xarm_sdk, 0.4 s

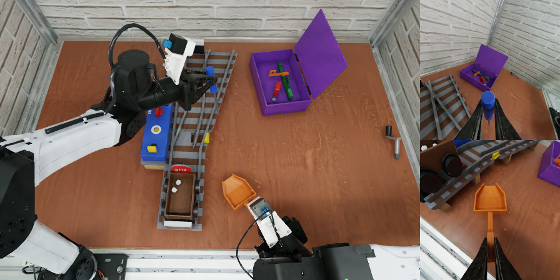R 100 -112 80, 63 33 -70, 57 -82 12, 11. L 400 9 216, 48 -86 -18, -79 -51 33, 17. Camera -6 6 716, 44 0 -90, 1 -100 0
right.set_servo_cartesian([99.5, -111.9, 80.4, 170.4, -44.6, 41.4])
right.set_gripper_position(98)
left.set_servo_cartesian([400.0, 9.2, 215.5, 118.9, -67.7, 1.8])
left.set_gripper_position(156)

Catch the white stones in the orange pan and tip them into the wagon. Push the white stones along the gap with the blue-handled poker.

right.set_servo_cartesian([104.3, -94.7, 49.9, 180.2, -50.4, 31.5])
right.set_gripper_position(0)
left.set_servo_cartesian([400.0, 9.2, 215.5, 118.8, -67.7, 1.9])
left.set_gripper_position(0)
